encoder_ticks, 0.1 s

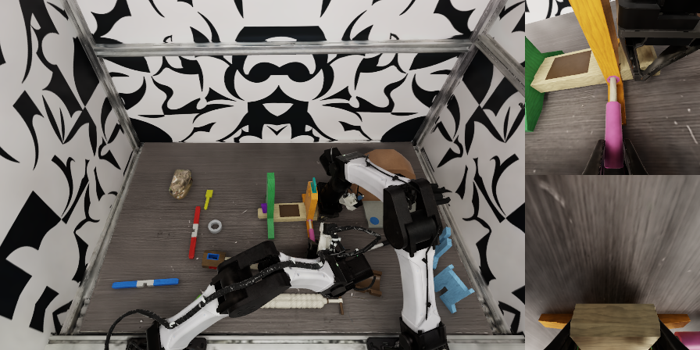R joints 18 129 100 -57 -14 106, 414 -129 29, -1 24 -97, -100 -4 0, 60. L joints -70 136 92 -24 -60 -53, 295 -97 27, 86 15 -48, 4 -97 -23, 15. Camera -126 59 882, 63 0 -78, 0 -100 0
2250,3516,3191,1395,1891,3256,60,1256,3597,3092,1770,1368,1450,15

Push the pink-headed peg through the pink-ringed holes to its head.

2250,3509,3178,1401,1889,3260,46,1283,3597,3100,1796,1380,1474,0
